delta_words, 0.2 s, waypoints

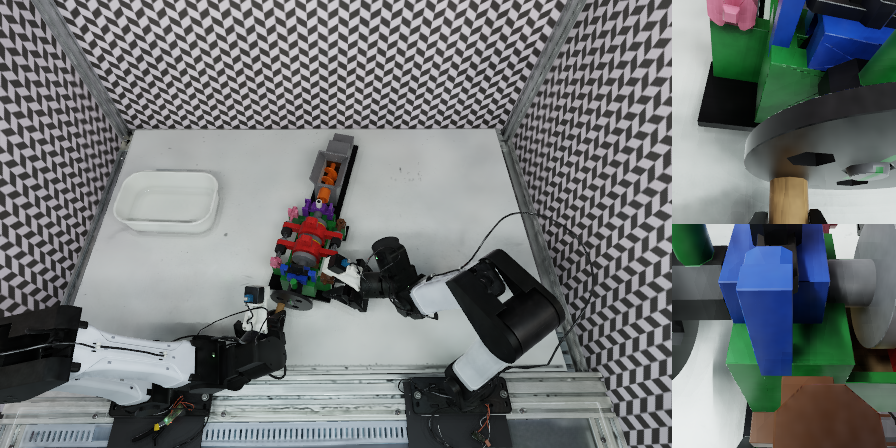R -5 843 346, -85 49 17, 20 1 98, 30. L -118 832 275, 32 55 77, 94 -25 -22, 17. Camera 880, 1 85 52, 100 -1 0

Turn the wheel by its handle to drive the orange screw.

R left 3 down 2 away 4 cw 1 tipright 1 open 1 L close 17
